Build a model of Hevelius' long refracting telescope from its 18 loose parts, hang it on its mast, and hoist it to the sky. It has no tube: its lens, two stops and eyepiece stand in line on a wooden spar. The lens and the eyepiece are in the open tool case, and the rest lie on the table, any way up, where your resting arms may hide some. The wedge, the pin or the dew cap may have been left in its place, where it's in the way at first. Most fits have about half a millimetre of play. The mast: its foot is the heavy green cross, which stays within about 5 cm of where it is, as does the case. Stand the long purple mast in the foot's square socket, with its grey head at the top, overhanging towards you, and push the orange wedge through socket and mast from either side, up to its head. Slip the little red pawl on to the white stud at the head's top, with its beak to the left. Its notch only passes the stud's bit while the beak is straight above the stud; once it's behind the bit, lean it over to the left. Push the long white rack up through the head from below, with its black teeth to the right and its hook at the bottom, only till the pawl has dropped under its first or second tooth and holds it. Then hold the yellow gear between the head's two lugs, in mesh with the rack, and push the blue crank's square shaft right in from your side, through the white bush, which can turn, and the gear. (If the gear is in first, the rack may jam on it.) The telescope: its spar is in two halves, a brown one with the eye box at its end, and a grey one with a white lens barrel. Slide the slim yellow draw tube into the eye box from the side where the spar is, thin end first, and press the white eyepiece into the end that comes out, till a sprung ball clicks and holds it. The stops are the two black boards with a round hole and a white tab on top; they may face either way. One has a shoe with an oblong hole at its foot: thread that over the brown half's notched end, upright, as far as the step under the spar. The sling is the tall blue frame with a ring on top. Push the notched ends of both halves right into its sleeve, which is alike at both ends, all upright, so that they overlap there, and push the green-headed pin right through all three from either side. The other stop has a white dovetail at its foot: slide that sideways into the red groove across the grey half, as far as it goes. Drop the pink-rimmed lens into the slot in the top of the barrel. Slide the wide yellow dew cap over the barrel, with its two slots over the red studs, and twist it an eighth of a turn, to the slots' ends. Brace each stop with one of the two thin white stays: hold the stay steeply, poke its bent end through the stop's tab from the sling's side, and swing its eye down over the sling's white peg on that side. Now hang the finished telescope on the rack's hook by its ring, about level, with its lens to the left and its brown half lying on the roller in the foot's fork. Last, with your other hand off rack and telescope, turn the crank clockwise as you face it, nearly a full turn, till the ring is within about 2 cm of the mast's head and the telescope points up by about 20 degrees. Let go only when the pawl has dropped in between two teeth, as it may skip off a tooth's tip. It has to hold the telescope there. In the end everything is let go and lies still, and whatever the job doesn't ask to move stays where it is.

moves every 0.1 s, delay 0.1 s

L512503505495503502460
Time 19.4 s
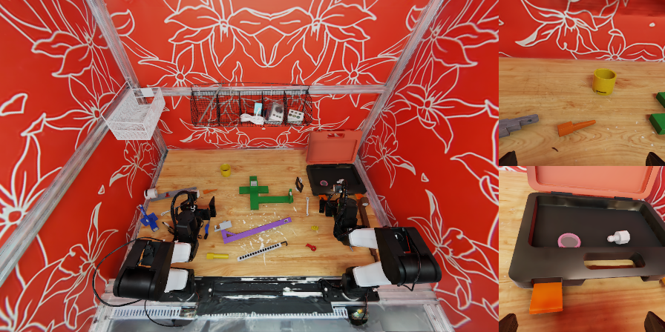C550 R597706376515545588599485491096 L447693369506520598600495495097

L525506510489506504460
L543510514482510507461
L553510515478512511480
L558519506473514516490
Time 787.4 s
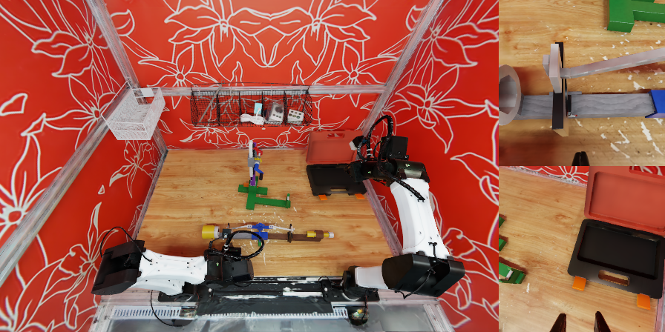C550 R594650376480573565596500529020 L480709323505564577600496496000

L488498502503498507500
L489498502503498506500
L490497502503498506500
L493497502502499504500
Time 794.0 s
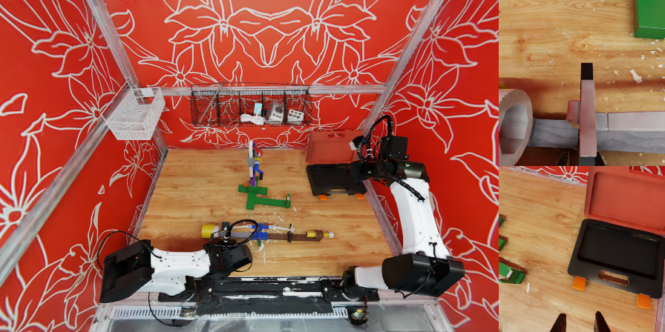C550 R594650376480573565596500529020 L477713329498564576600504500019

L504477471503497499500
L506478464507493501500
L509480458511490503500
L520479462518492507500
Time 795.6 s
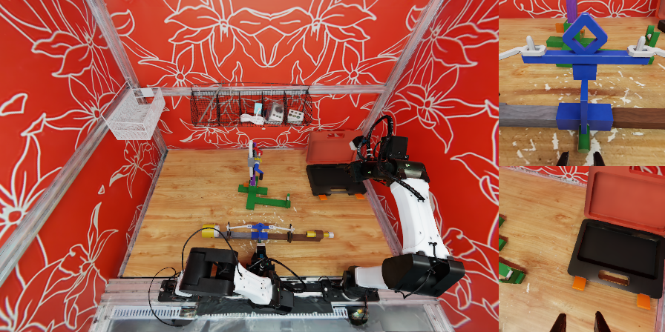C550 R594650376480573565596500529020 L509706319499530595600501500019

L500491502504502500500
L499492502503501500500
L499495501
L500497501
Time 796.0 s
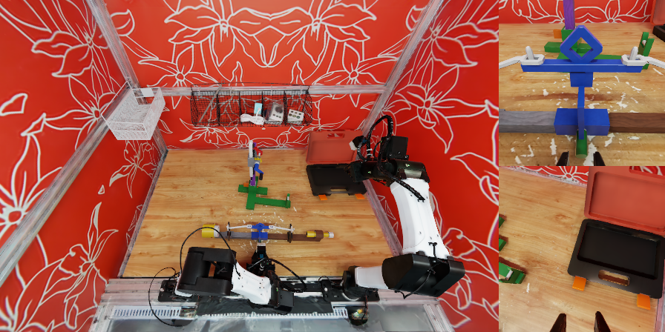C550 R594650376480573565596500529020 L510704319501528596600501499019

L499499500
hold
hold
L499502506
L500503512
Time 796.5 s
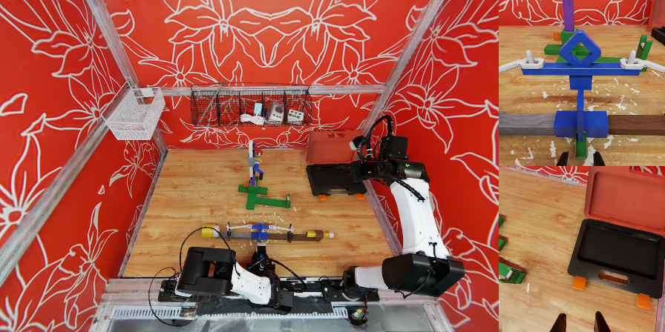C550 R594650376480573565596500529020 L509703319501527596600502499019

L501505519500500499500
L504505520
L508504514500502497500
L512503511500502496500
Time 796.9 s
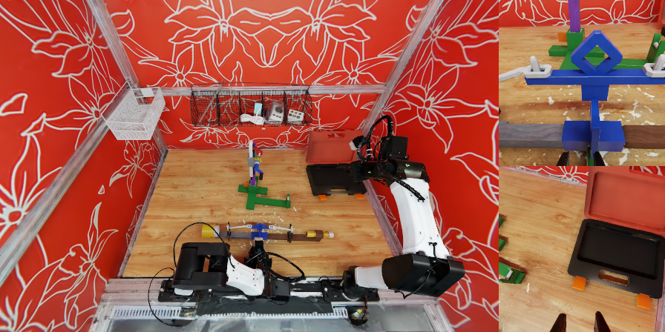C550 R594650376480573565596500529020 L506705325499527596600504500019

L513502510500502496500
L510502510501501496500
L508501509501501497500
L508501509500501496500
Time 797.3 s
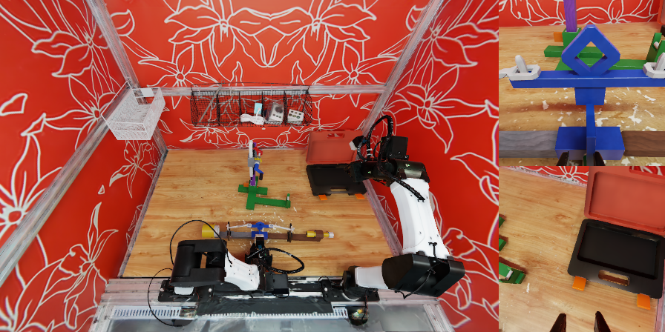C550 R594650376480573565596500529020 L508706328500527596600504499019

L507501510500501496500
L507502511499500496500
L508501507499501497500
L507501505499501497500
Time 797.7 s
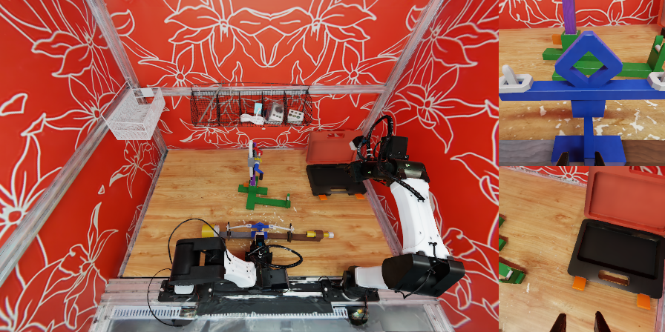C550 R594650376480573565596500529020 L508706331500526597600504499019

L507502502499501497500
L506502500499501496500
L506501500499501496500
L506502500499501496500
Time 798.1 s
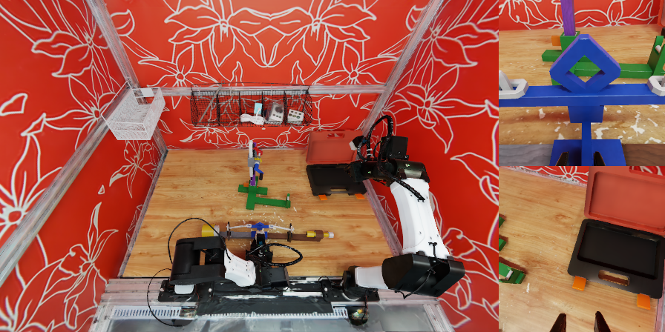C550 R594650376480573565596500529020 L509706331500526597600504499019

L504502500499501497500
L503502500
L502503500
L501502500
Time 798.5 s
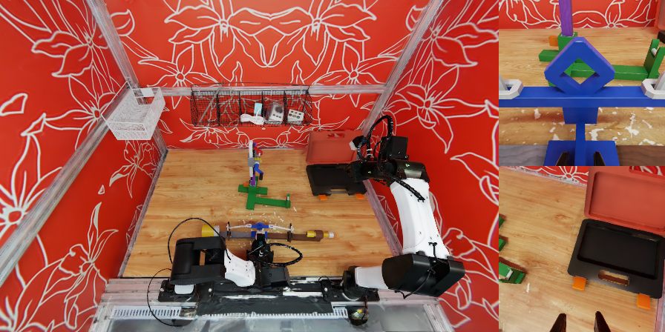C550 R594650376480573565596500529020 L510706331502525597600501498019

L500502500
L500502500
hold
hold
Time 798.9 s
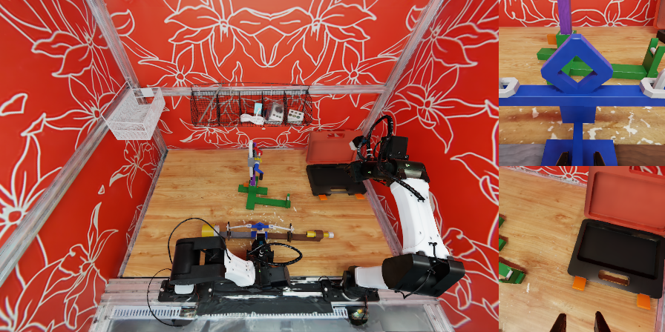C550 R594650376480573565596500529020 L510706331502526596600500498019

L499501500499500501481
L499501500500500501481
L499500500500500500494
L499500500500500500495
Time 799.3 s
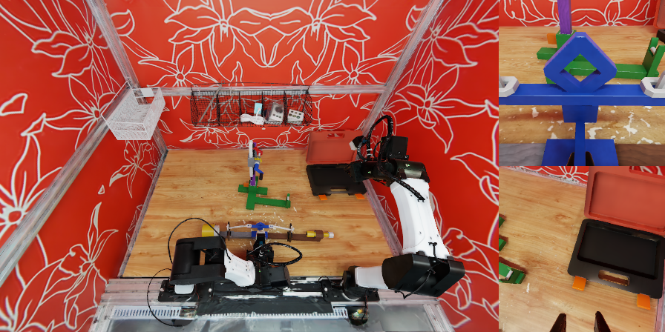C550 R594650376480573565596500529020 L510707331502526596600500498006

L499500500500500501495
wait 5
L499491501499499500495
L499481503
L498480517496499498495
L496479532494498497495
L496482533496498498495
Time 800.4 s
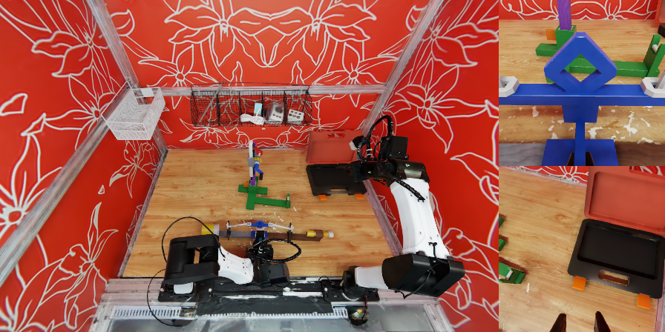C550 R594650376480573565596500529020 L509705335502535594600500498006

L496479536500499497495
L499475537502502495495
L501474535504502494495
L498464542508503493495
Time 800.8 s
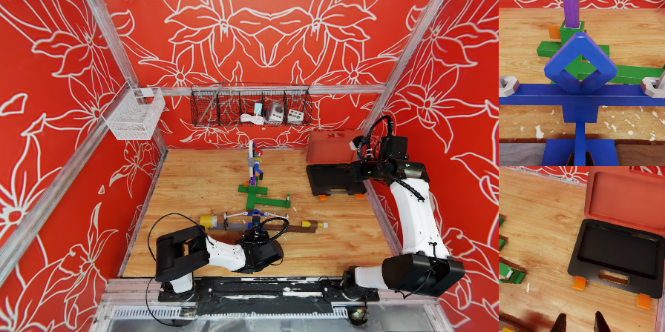C550 R594650376480573565596500529020 L505705345502542591600500498006

L497454546511504491495
L495446546515505490495
L495439545518504489495
L505443534518504487495
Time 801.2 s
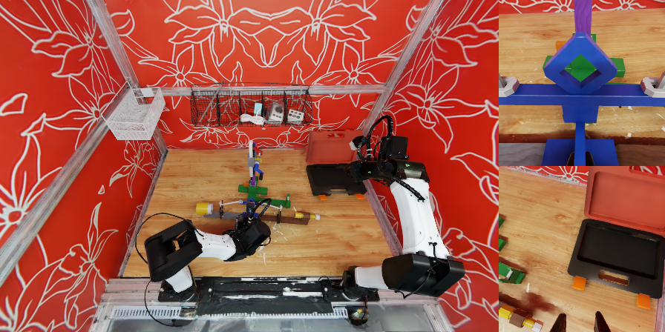C550 R594650376480573565596500529020 L498702357504542591600504494006

L513446525517504485495
L517449519516503484495
L516451518515501482495
L515451519515500481495
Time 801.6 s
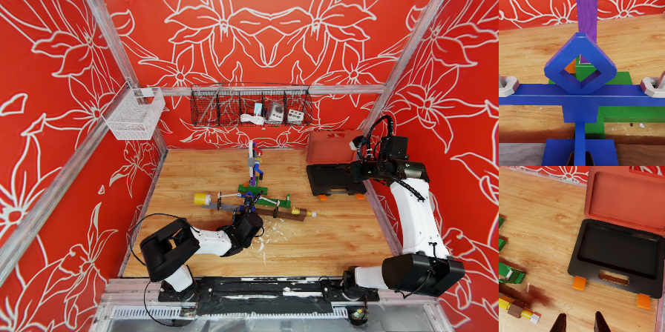C550 R594650376480573565596500529020 L497700361506540591599507490006

L514452519515500481495
L514452517515499481495
L514453515515498481495
L514453514514497480495
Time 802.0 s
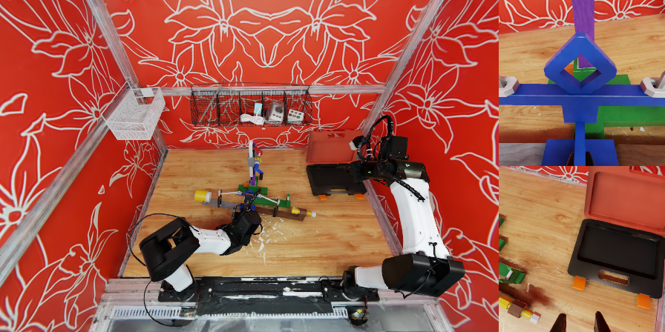C550 R594650376480573565596500529020 L497700363508540591599508488006

L514454513514497480495
L514454513514497480495
L514454513514497480495
L514455513514497480495
L514455513514497480495
L513457512513498481495
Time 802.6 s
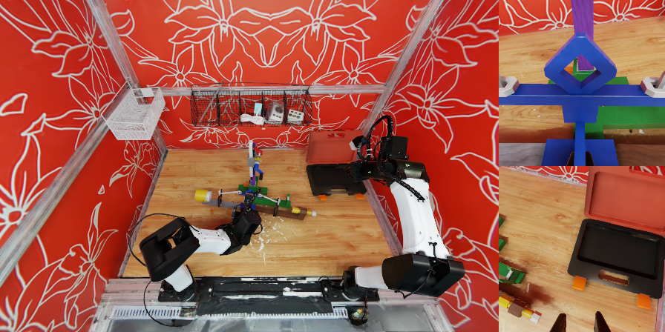C550 R594650376480573565596500529020 L498698364508538592599506488006

L511463510512498483495
L508471507509499486495
L505478504507499489495
L504483503505500491495
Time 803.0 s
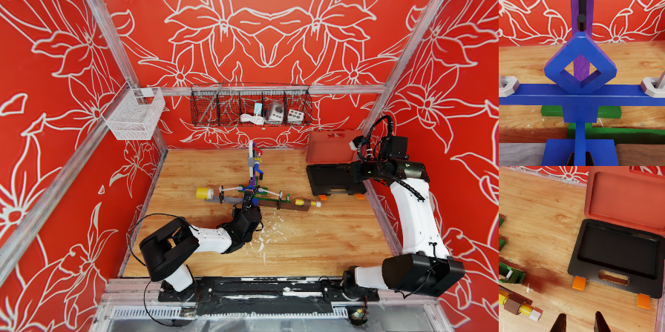C550 R594650376480573565596500529020 L500692366510531595600498490006

L504486502504500493495
L503489501503501495495
L502493501502501497495
L502497500
